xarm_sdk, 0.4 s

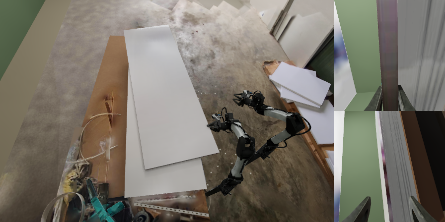R 471 -224 245, 93 31 -21, -19 -8 -98, 56. L 410 136 208, 61 79 -10, -6 -8 -99, 21. Camera 127 753 1402, 42 -31 -85, -59 -81 0
right.set_servo_cartesian([470.7, -223.5, 245.1, -101.9, -0.7, -71.2])
right.set_gripper_position(505)
left.set_servo_cartesian([409.8, 135.5, 208.5, -95.8, 0.2, -37.6])
left.set_gripper_position(188)

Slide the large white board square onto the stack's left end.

right.set_servo_cartesian([470.7, -223.5, 245.1, -101.9, -0.7, -71.0])
right.set_gripper_position(509)
left.set_servo_cartesian([347.1, 210.9, 225.3, -94.8, 12.4, -33.2])
left.set_gripper_position(0)
